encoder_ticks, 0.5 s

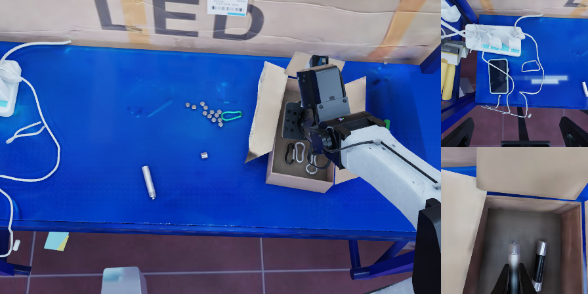R joints 15 94 54 -19 11 17, 384 -238 63, 54 -5 -84, -9 -100 0, 12. L joints 12 77 97 -84 5 11, 274 353 296, 44 0 -90, 0 -100 0, 95. Camera 0 -1 853, 37 -9 -92, -3 -100 8
2223,3114,2659,1836,2179,2245,12,2190,2927,3150,1092,2110,2170,95

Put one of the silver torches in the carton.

2218,3141,2614,1918,2216,2280,0,2190,2927,3150,1092,2110,2170,95
